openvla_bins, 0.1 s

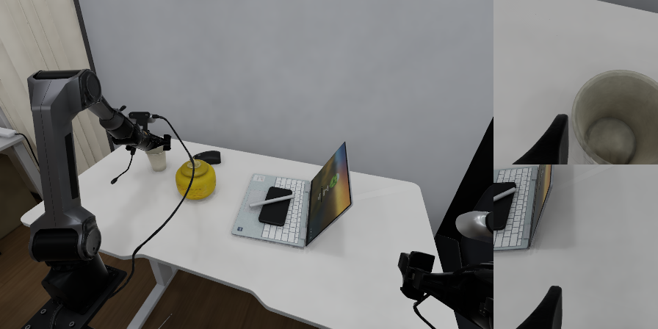R 269 145 358, 15 3 99, 96 23 -15, 100. L -334 -72 964, -1 6 100, 100 0 1, 98. Camera 620, 0 -82 -58

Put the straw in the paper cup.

128 128 128 128 128 128 255 144 124 123 122 136 136 237
